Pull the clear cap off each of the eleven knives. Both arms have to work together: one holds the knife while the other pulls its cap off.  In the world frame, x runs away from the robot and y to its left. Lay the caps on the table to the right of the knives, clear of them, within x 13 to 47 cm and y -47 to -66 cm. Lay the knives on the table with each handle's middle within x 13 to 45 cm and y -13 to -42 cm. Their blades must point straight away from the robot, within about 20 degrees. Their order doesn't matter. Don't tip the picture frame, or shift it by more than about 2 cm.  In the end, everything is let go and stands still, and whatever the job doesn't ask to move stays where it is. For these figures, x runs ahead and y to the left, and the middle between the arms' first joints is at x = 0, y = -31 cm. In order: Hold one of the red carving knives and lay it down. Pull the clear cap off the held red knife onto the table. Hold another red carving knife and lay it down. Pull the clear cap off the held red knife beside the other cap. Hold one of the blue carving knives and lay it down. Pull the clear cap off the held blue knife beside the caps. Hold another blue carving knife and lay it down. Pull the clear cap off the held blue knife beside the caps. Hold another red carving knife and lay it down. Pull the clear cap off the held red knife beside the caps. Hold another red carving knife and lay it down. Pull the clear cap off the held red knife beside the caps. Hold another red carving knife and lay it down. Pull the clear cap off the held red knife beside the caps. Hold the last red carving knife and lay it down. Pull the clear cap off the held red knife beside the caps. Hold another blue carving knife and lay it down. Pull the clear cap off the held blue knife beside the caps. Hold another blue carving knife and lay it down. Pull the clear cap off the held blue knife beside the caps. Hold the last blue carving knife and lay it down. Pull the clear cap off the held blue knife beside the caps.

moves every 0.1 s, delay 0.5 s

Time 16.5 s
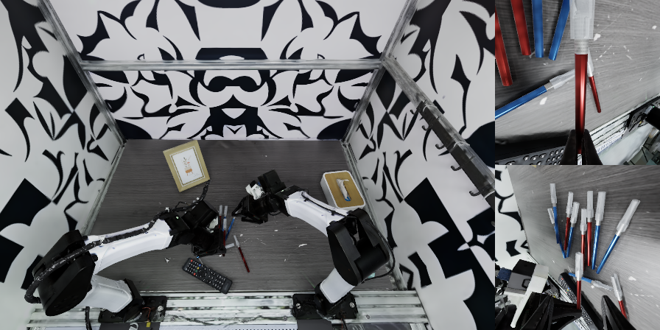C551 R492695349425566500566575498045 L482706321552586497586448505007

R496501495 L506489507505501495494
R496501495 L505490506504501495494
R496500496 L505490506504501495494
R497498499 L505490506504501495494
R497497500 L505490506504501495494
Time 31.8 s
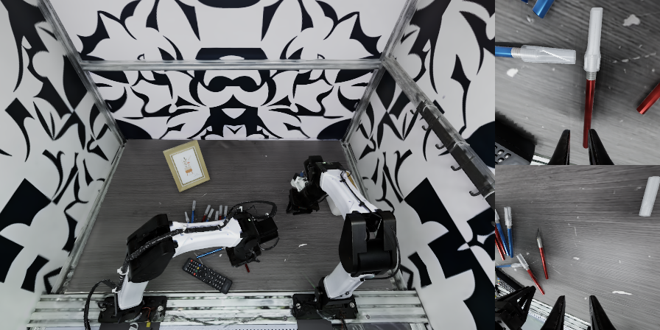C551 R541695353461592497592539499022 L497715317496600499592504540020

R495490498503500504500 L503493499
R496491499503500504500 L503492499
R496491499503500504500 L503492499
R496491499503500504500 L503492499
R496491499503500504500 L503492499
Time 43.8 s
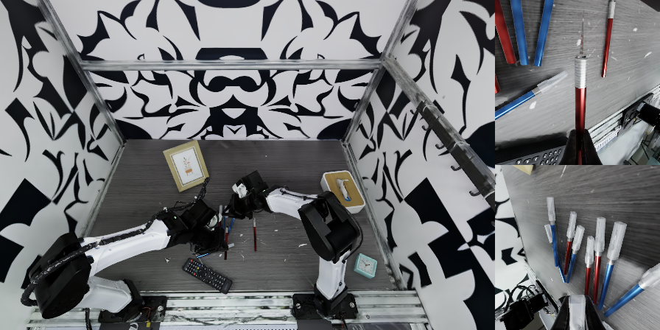C551 R480705357425567500567575499011 L484703323556583500583444500007

R552505507499498480490 L508513510499497521494
R550505505498498480490 L507512509499497521494
R551506504498498480490 L506513509500497522494
R552508503497498479490 L504514508499498523494
R551508502497498480490 L503514508499498523494
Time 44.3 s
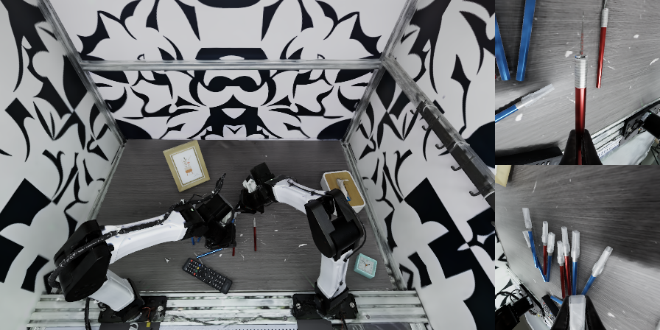C551 R493706361437577500577563499011 L491703327547588500588453500007

R552507504497498480490 L502516507499498524494
R553506504497498480490 L501516506499497525494
R551505504497498480490 L500516506499497524494
R552504504497498480490 L495523503499498521494
R553504503496498479490 L489529500499498519494
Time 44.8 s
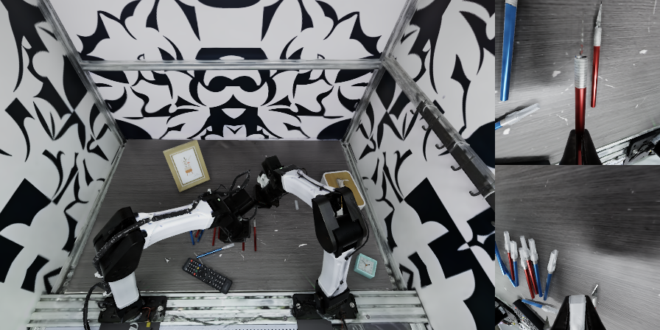C551 R510707366455589502589545499011 L499705332530596500596470499007

R551504503496498480490 L486533498499498517494
R547508502496498482490 L488528498500498513494
R539511500496498485490 L491520498500498509494
R533512498496498487490 L492514498501499507494
R527511498497498489490 L492513498501499506494
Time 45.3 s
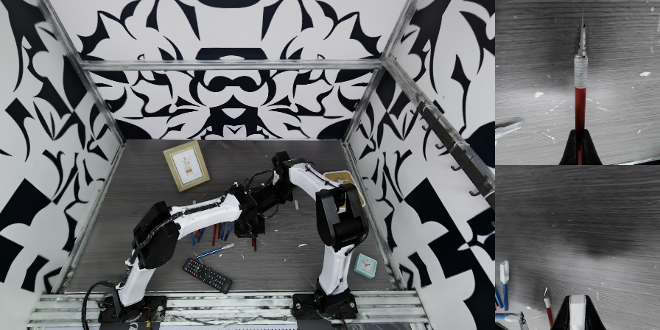C551 R527709371476597502597524500011 L506710337512599500599488500007

R523509498497499491490 L491514498500499507494
R517506498497499494490 L490514497500499507494
R513508496497500496490 L490513496500499507494
R510509495497500497490 L490513496500499507494
R508510495497500498490 L489513496500499508494
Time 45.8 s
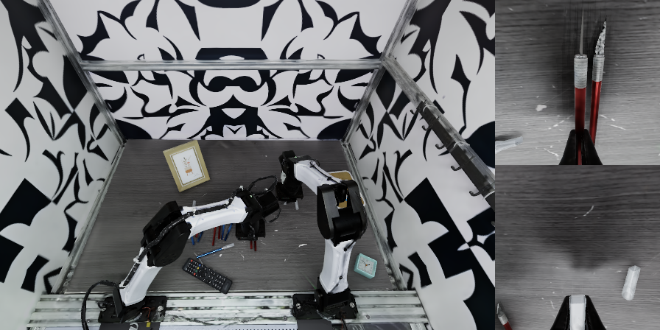C551 R540713374493600501600507500011 L505716337505600500600495500007

R508513493496500498490 L490512496500499507494
R508514493496500498490 L490512496500499507494
R508513492496500498490 L490512496499499507494
R508509493496500498490 L489511496499499508494
R508506493497500498490 L489511496499499508494
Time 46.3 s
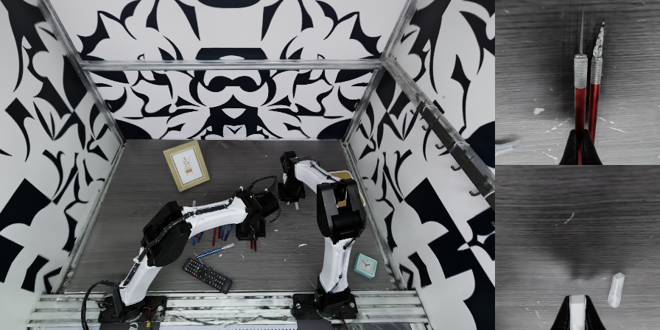C551 R543715375498600502600502501011 L506717337506600500600494500007

R507504493497500499490 L489511496499499508494
R507504492496500499490 L489511496499499508494
R507503492496500499490 L490511496499499508494
R507503492496500499490 L491509496500499506494
R507503492496500499490 L494504497500499504494
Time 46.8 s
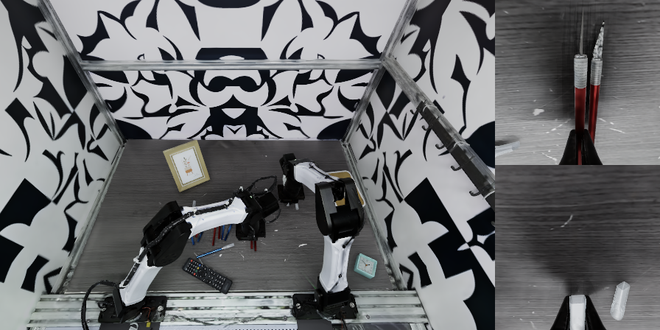C551 R543718375498600502600502501011 L506717337506600500600494500007

R507503492496500499490 L496500498
R507503492496500499490 L496500499
R507503492496500499490 L496500499
R506503492496500499490 L496500499
R504503492496500499490 L496500499
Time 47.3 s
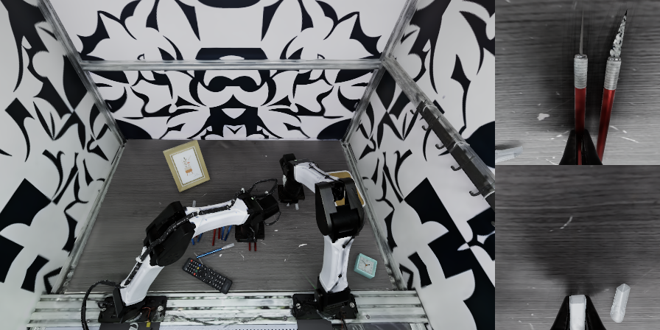C551 R544719375498600502600501501011 L504720336501600499600499501007

R502502493497500499490 L496500499
R501501494 L497500499
R501501495 L498500499
R501501496
R501500496
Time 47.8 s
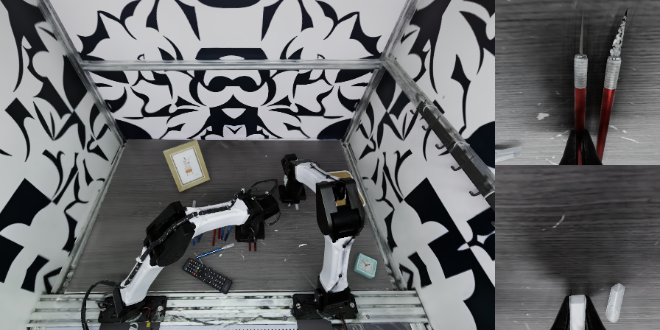C551 R545719375499600501600501501011 L504720336501600499600499501007

R501500496
R501501496
R501501496
R501501496
R501500496
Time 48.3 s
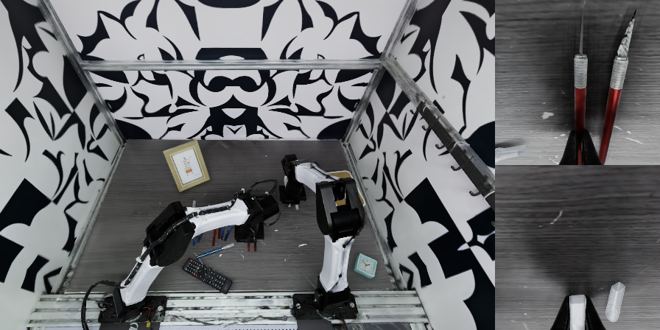C551 R545719374499600500600501501011 L503720336500600500600500502007

R501501496
R501500497
R501500497
R501500497
R501500497499500499514 L500500500500500500515
R501500497499500499513 L500500500500500500515
R500500498499500499511 L500500500500500500512
R500500498
R500500498
R500500498
R500494498 L500489500
R500488498 L500477500
R500476498 L496463499500505500500
R499465501501500501500 L490454497500509500500
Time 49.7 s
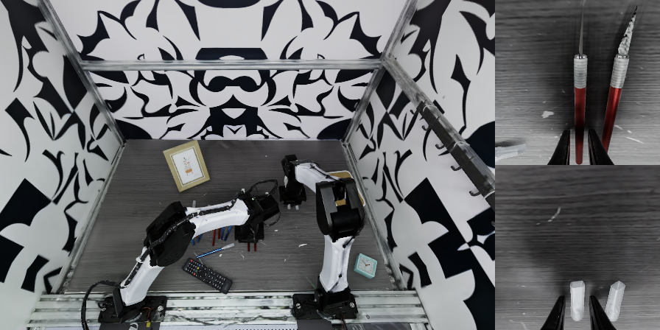C551 R545719374499600500600501501022 L503720336499600500600501502020

R496458500502500504500 L480462493500516500500
R493454496503500508500 L474469491501522499500
R491458490503500511500 L471478491501526498500
R489463488503501514500 L470487491501527498500
R487470487503500515500 L473492495501528497500
R486476484502500516500 L475492498501528496500
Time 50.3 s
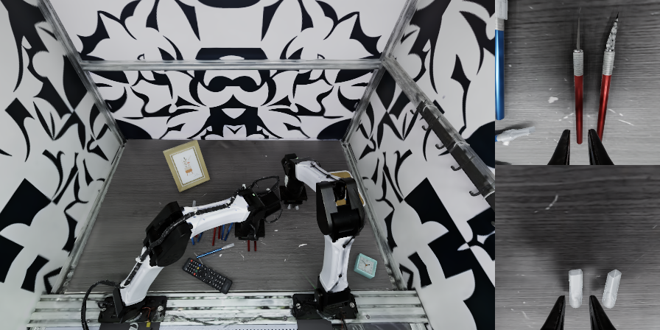C551 R546717372500600496600500501022 L502713336498600499600502498020

R485478482501500516500 L478490499502528495500
R484477484502500517500 L479490498502529495500
R484476485503499517500 L478491497502529495500
R484476485503499517500 L478491498502529495500
R484476485503499517500 L477492498502528495500
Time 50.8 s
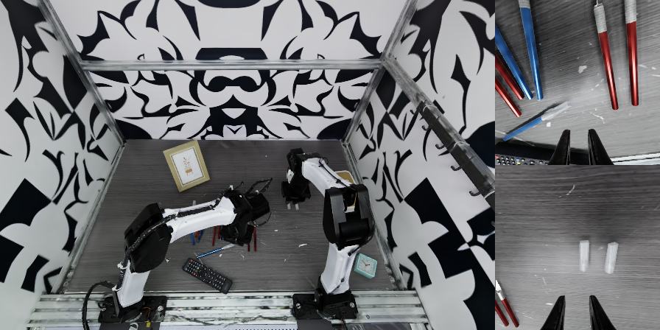C551 R544707369489599498599511500022 L491709330495600497595504469020

R483477485503499518500 L477492498502528494500
R483477484503499518500 L477493497502529495500
R483476485503500518500 L478493497502529495500
R483475486503500518500 L478494497502529495500
R483475486504499518500 L478494496502529495500
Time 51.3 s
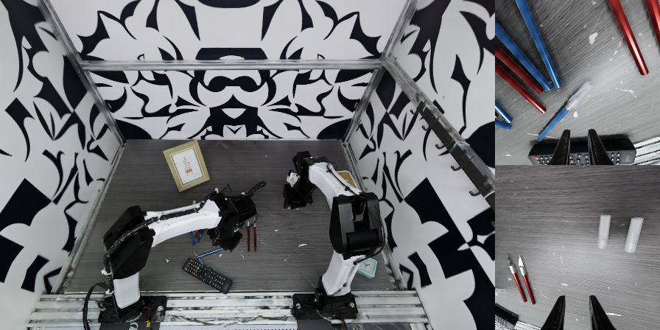C551 R541702362473596496596527499022 L481708327495600497580502440020

R484477486503499517500 L481501497502525495500
R486479488503499515500 L487506499502520495500
R487480491503499513500 L492510500502516495500
R489482493503499511500 L496509502502512495500
R491484494504499509500 L500503503502509495500
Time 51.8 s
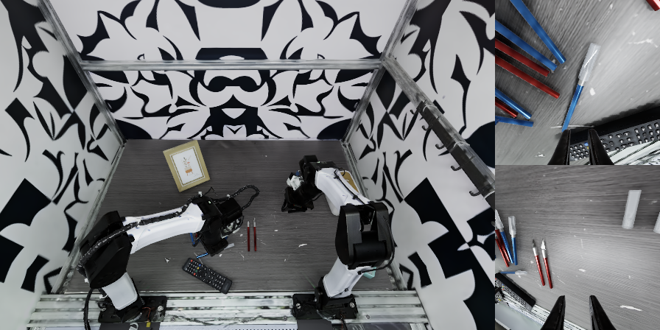C551 R537698356457590496590543498022 L471707324496600498557500418020

R492484495504500508500 L502501505503505494500
R492485495504500508500 L503502504502503495500
R492484497504500508500 L502505503502502495500
R492485497504500508500 L502506503502501496500
R492485497504499508500 L502507503501501496500
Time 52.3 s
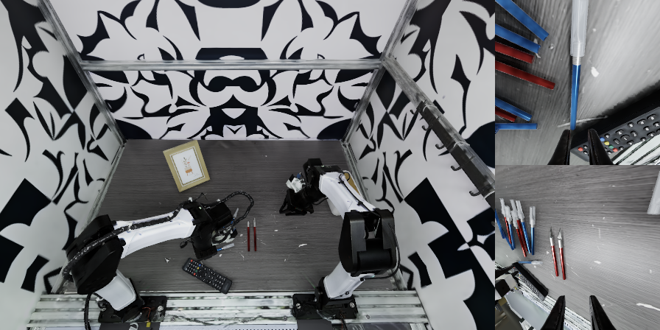C551 R534695353447585496585553498022 L465711322495600497539499408020

R493486498504499507500 L502504503501501496500
R494486500504499506500 L502502502501501496500
R495487500504500505500 L501502501500501497500
R495487500504500504500
R495487500504500504500
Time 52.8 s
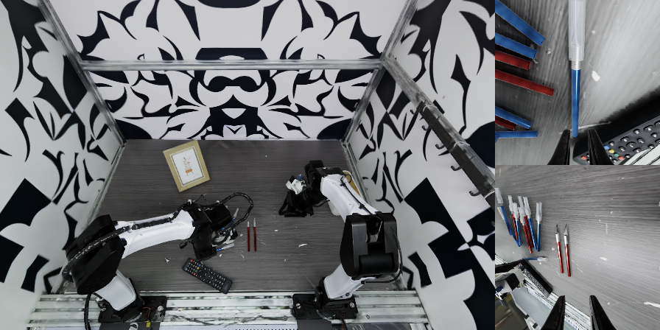C551 R533694351443582496582557498022 L465713323496600499536500407020

R495488500504500504500
R495488500504500504500
R495488500503500504500
R495488500504500504500
R495488500504500504500 L501498500
R495488500504500504500 L501498500
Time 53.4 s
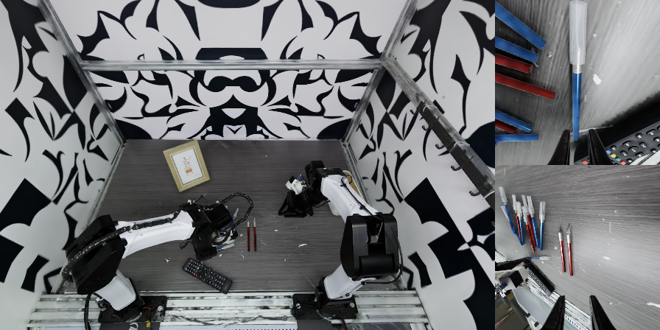C551 R533693350442581496581558498022 L465714323497600499535500406020

R495488500504500504500 L501498499
R495488500504500504500 L501497499
R496489501503500504500 L501497499
R497493501502500503500 L502497499
R498498501 L502497499
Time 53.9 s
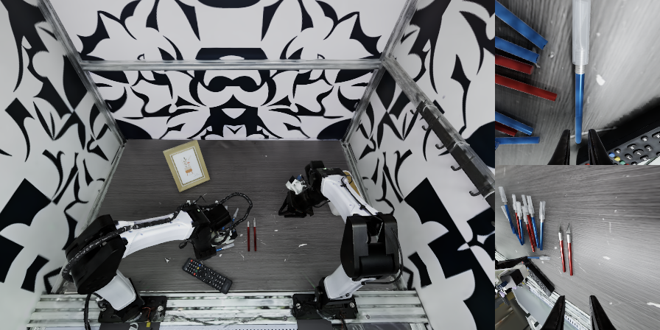C551 R533693350442581496581558498022 L465715324498600500535501406020

L502497499
L502497499
L502497499
L501497499
L501497499
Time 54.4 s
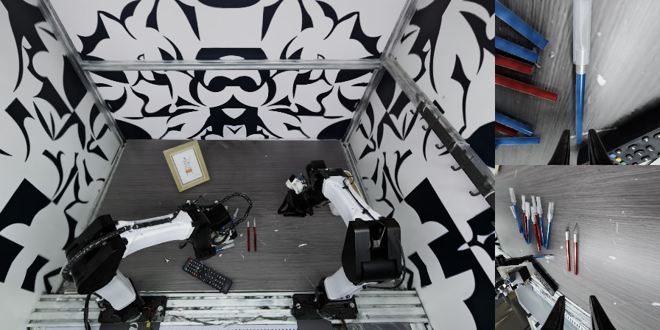C551 R532691350439579499579561500022 L465715324498600500535501406020

hold
hold
hold
hold
L499503500500501500508
L498505501500502500508
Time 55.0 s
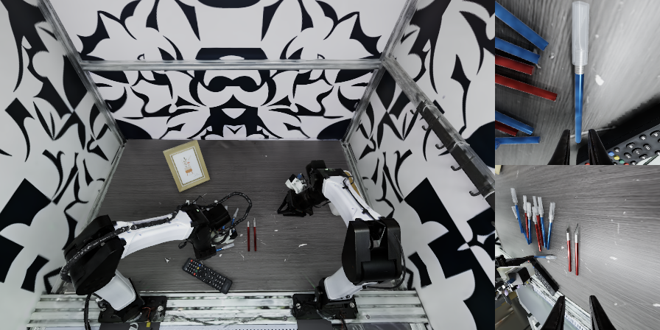C551 R531690350439579499579561500022 L465714324499600500535500406020

L498507501500503500505
L498509501
L499510501
L500510501
L501511502
L501512502
L500513501
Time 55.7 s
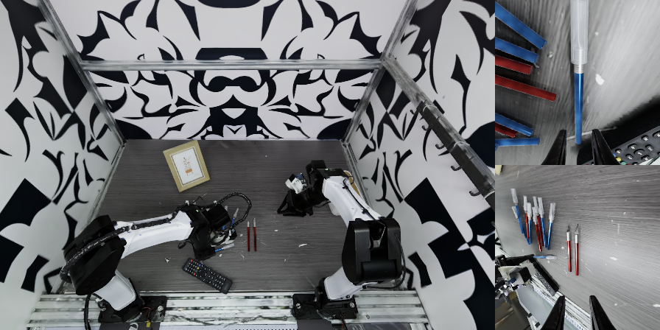C551 R531690350439579499579561500022 L465715323499600500533500406027

L499515500
L498517500
L498516500
L498516500
L499516500
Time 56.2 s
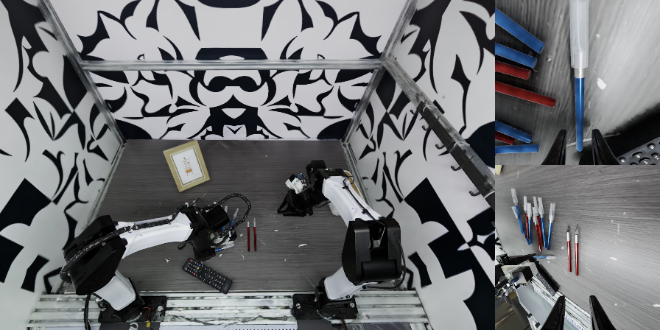C551 R531690350439579499579561500022 L465717324501600501532501405027

L499516500
L499513499
L500500500500500500500
hold
L500499500
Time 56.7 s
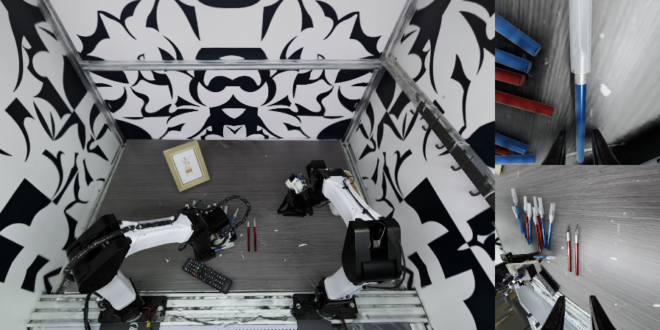C551 R531690350439579499579561500022 L465720324501600501532501405027

hold
R500500500500500500524 L501500501500500500473
R500500500500500500524 L501500501500500500473
R500500500500500500513 L501500501500500500489
L501500501500500500494
L501500501500500500494
L501500501500500500494
hold
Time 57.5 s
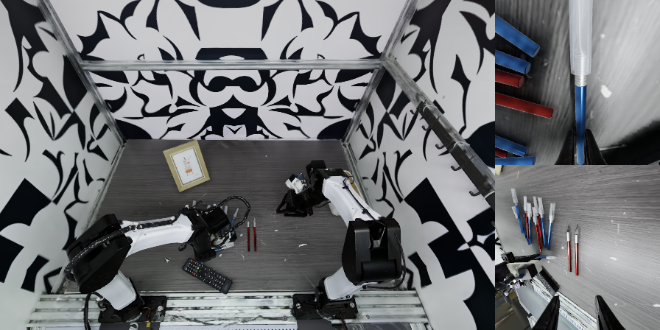C551 R531690350439579499579561500039 L465720324501600501532501405009

hold
L500490501
L501480501
L501466501499498500494
L501456500498497500494
L499457498497496501494
L499471496493489501494
L499486493489483500494
L501496494487478499494
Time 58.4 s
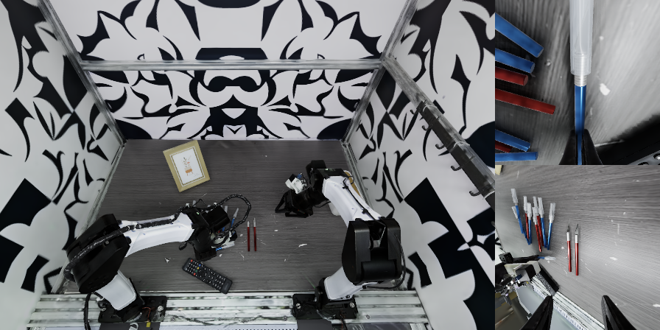C551 R531690350439579499579561500046 L465717324501600501533500405007

L505500495486475498494
L509503496487474496494
L511502497487474495494
L513501498488474493494
L515501500489474492494
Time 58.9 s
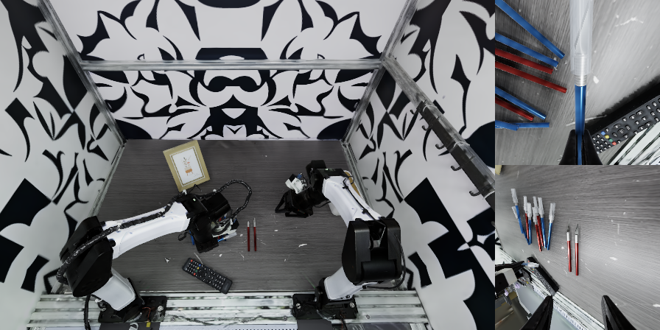C551 R531690350439579499579561500046 L468704326505600498541496409007

L517501501490473491494
L517501501490473491494
R490501500500500501500 L516502501490473490494
R479502499500500503500 L515503500491474490494
R467504499500500505500 L514502500492475490494
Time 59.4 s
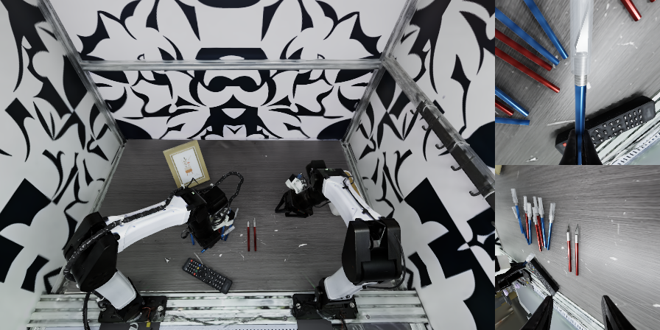C551 R531690350439579499579561500046 L470703326514598487565481427007

R456503499500499506500 L515498501494477489494
R459501502501500506500 L514495503497480490494
R459500504502502507500 L513495504498481490494
R457501505502503507500 L513496504498481490494
R458501504502502507500 L512498504498482490494
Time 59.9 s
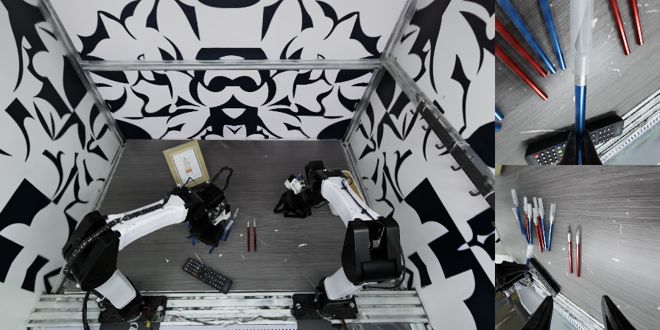C551 R529692350438578499578562499046 L475704326528594483582467453007

R455500505503502508500 L512497505498481490494
R454500507502503508500 L513497506499481489494
R456502507502502508500 L513496506499482489494
R454505507502502508500 L513495506500484490494
R455512507501502506500 L513495506501486491494
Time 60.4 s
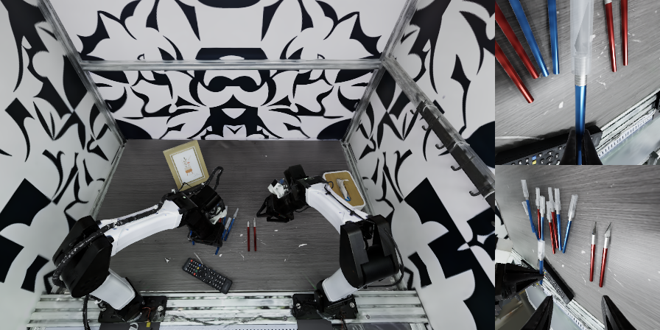C551 R513694347433574496574567499046 L478704326541590487587457475007

R457515506500502505500 L512495505501488492494
R470510508501503504500 L509496504501491494494
R477511510502503503500 L508497503502495495494
R480512510503503501500 L506498502502497497494
R479515508503502500500 L504499500502499498494
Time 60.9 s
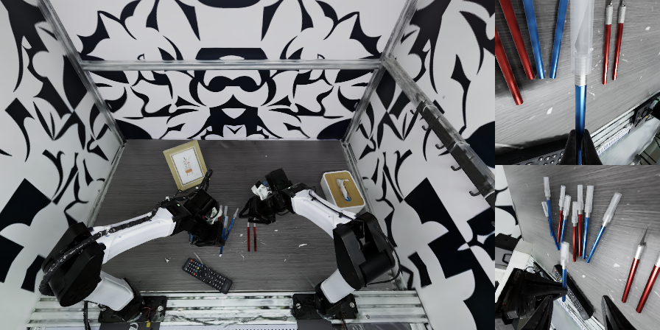C551 R497695347427568497568573500046 L481704327551586495586449495007

R481516506 L503499500
R484514507503502499500 L503499500
R489511508503502499500 L503499500
R490511507503502499500 L503499500
R490511506503501499500 L503499500
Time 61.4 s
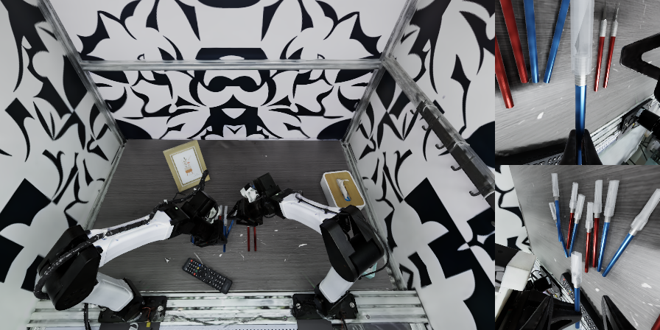C551 R487698347424564497565576498046 L483703329555583499583445503007

R489513505 L503499500
R489514505 L502499500
R490513505
R492510505502501499500
R494507505503501499500
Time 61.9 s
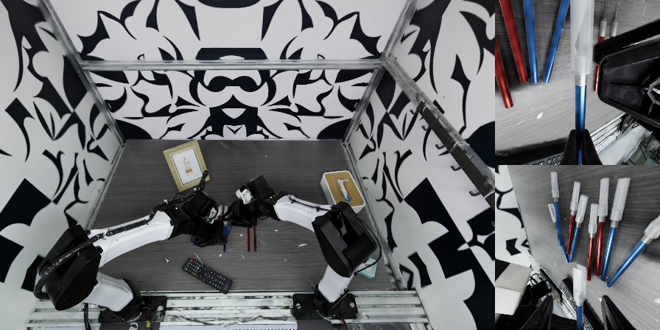C551 R483701347423564497564577498046 L483703329556583499583445503007

R495506505503501499500
R496507505503501498500
R496507504502501498500
R496507504
R496507504
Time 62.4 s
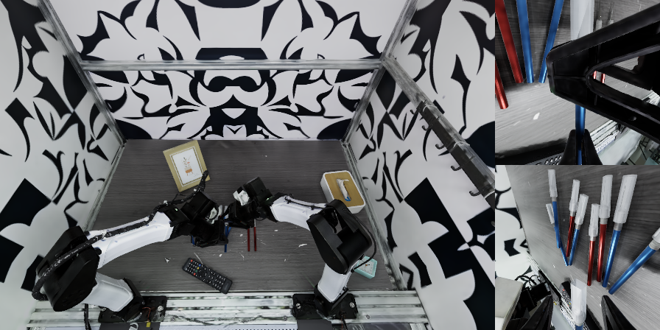C551 R481703347423564497564577498046 L483702328557582500582443502007

R496507504
R496507504
R496507504
R496505504
R497502504
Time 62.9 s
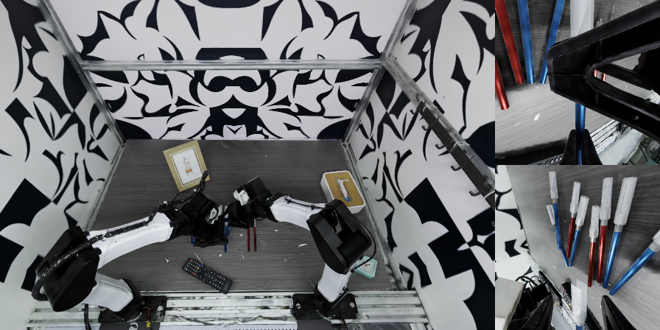C551 R481703347423564497564577498046 L483702329556583501582444502007

R497498504
R498497504
R498497503
R498497503
R498497503
R498497503
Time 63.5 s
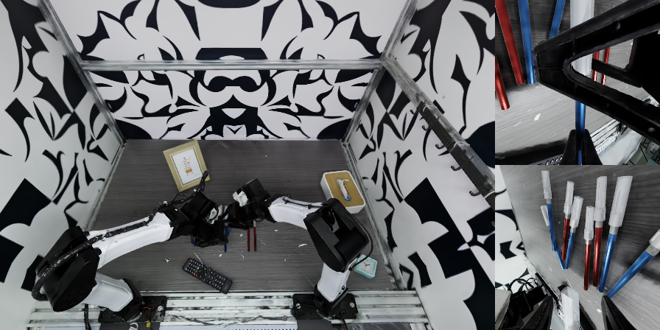C551 R480705347425566498566575498046 L483703329556583501583444502007

R498497502
R498497502
R498497502
R498498502
R498498502
R498498502
R498498501
R498497502501500501460
R499498502501500501460 L500500501
R499498502501500501475
R501499502500500500490
R501499502500501500490
R500499502500501500490
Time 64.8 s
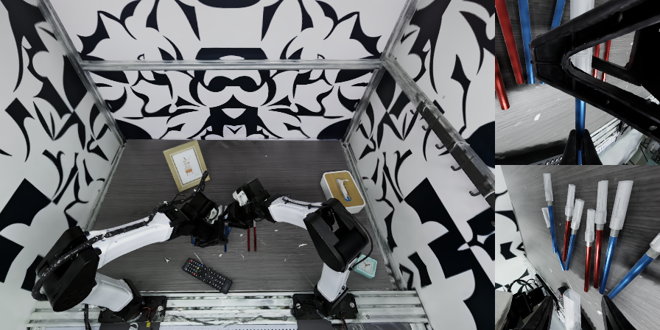C551 R480705348424565499565576498036 L483703329556583501583444502007

R500499505 L500500498
R501499509 L500500495
R500499515 L500500490
R501499520 L501499484
R502499525 L502499479
R504498530500503499490 L503499475499503499494
R516499522500501494490 L506500489499501502494
R529502514499499489490 L508503501499500506494
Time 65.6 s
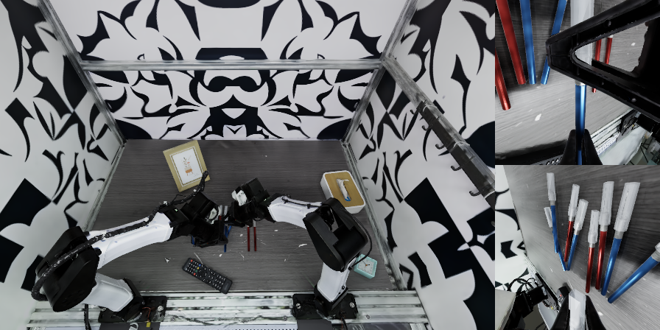C551 R479705348424565498565576500011 L483703329556583502583444502007

R543507508498499483490 L510506510500499512494
R553511508498500479490 L512508514500499517494
R548512503497499480490 L509509512500498517494
R548511501497498479490 L506512511499498519494
R550511501497498478490 L503514510498498521494
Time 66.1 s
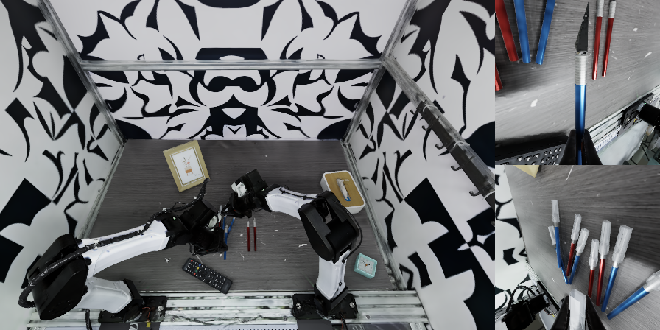C551 R479704358425566500566575500011 L484702322556583500583444501007

R547511501497498480490 L503514510498498520494
R550512501496498479490 L502514510499498521494
R552512501496498478490 L501514509499498523494
R547510500496498480490 L500513508499498522494
R550509501496499479490 L500515509498498522494
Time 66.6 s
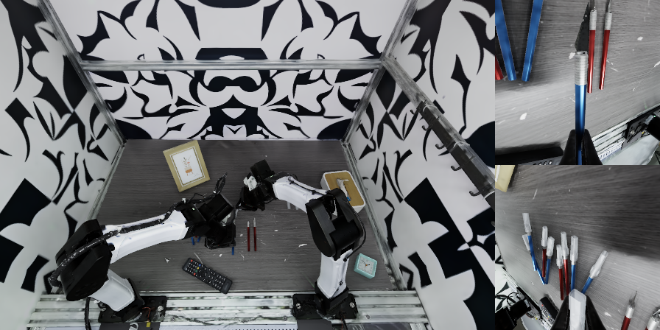C551 R494705363439580502580561500011 L490703327543590501590457500007

R552509501496499478490 L497517508498498524494
R548508500496499480490 L496517508498498523494
R550508500495499479490 L494525504498498520494
R551507500495499478490 L489532500498498517494
R548506500495499480490 L488532499498498514494
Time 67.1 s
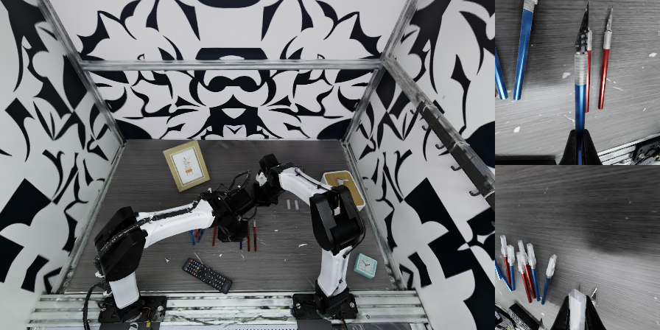C551 R509707368459591502591541501011 L497706332525597501597475500007

R544511498495499482490 L490527499499499511494
R538514496495499484490 L492520499499499508494
R532516495495499487490 L494515500500499506494
R528514495495499489490 L494515499500499506494
R525511495496499491490 L493517499499499506494
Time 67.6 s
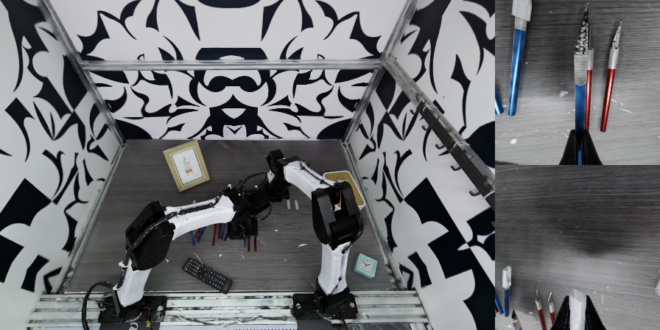C551 R524709373480598503598520500011 L499712336508600501600492501007

R519511494496499493490 L492516498499499506494
R514512493496500495490 L491515497499499506494
R510514492496500496490 L490514497498499507494
R510515490496500497490 L490514497498499507494
R509516489495500497490 L491513497498499507494
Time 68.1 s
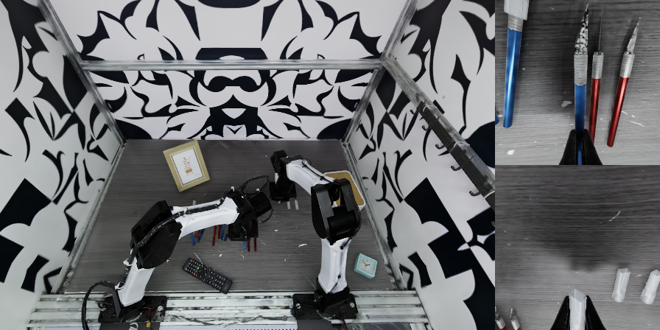C551 R534714375495600502600505501011 L499715336505600501600495501007

R509514489495500497490 L491512497498499506494
R509511490495500498490 L491512497498499506494
R509508489495500498490 L491512497499499506494
R509507488495500498490 L491512497499499506494
R509507487495500498490 L491512497498499506494
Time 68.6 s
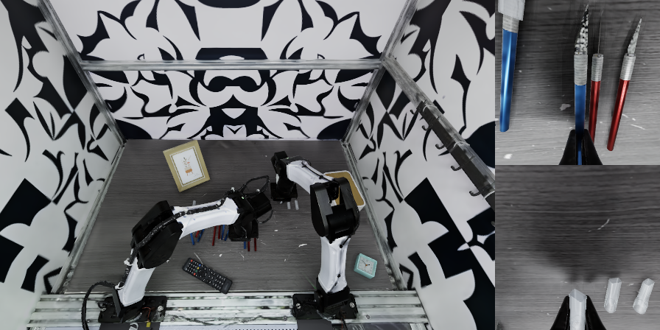C551 R536716376498600503600502501011 L499716336506600501600494501007

R509507487495500498490 L490511497498499507494
R509506487495500498490 L490511497498499507494
R509505488495500498490 L490511497498499507494
R509505488495500498490 L490511497498499507494
R509505488495501498490 L490511497498499507494
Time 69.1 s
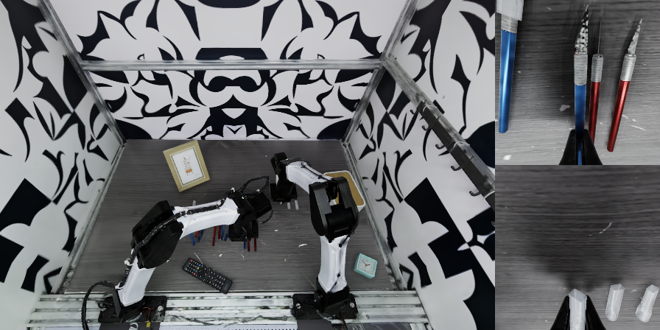C551 R536718376498600504600502501011 L500717336506600501600494501007

R509505488495501498490 L492510497499499506494
R508505488495501498490 L495505498499500503494
R509505488495501498490 L498500499
R509505488495501498490
R509505488495501498490
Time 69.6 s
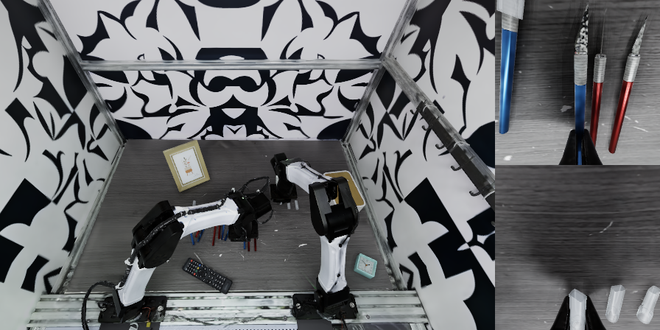C551 R536718376498600503600502502011 L499718336504600501600496501007

R508505488495501498490
R509505488495501498490
R508504489495500498490
R507503490495500498490
R507503490496500498490
R507503490496500498490
